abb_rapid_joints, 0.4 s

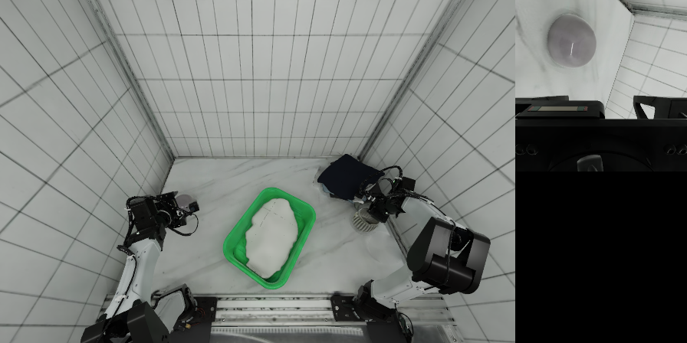R joints -26 97 65 -38 -10 -77, 346 -445 67, 38 1 -92, -73 62 -29, 10. L joints 23 63 38 -12 23 89, 329 371 163, 83 -8 -55, 55 26 80, 91. Camera -52 58 800, 65 0 -76, 0 -100 0
T_ROB_R: MoveAbsJ [-26.2,96.8,64.5,-37.7,-10.2,-77.0], vmax, fine, tool0;
T_ROB_R: g_MoveTo 9.6;
T_ROB_L: MoveAbsJ [22.9,62.6,37.8,-11.8,23.1,88.6], vmax, fine, tool0;
T_ROB_L: g_MoveTo 91.2;

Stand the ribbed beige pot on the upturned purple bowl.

T_ROB_R: MoveAbsJ [-23.0,83.2,64.5,-38.7,-8.9,-74.4], vmax, fine, tool0;
T_ROB_R: g_MoveTo 0.0;
T_ROB_L: MoveAbsJ [12.3,62.7,35.1,-2.7,20.3,75.1], vmax, fine, tool0;
T_ROB_L: g_MoveTo 92.2;
